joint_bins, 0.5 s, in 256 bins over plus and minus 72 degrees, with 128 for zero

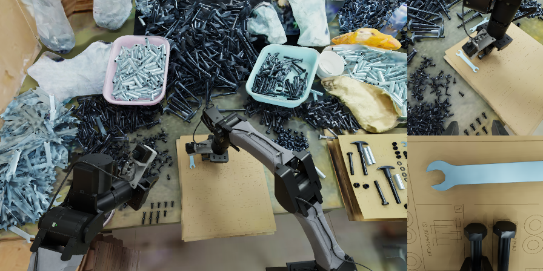R joints 33 141 122 -63 -10 -56, 409 -8 27, 0 22 -98, 100 -1 0, 10. L joints -18 60 65 -49 18 16, 268 175 268, 55 -49 -68, -66 -75 0, 34. Camera 46 48 870, 48 -3 -88, -8 -100 -1

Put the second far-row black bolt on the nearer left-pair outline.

128 128 127 128 128 128 0 128 128 128 128 128 128 94
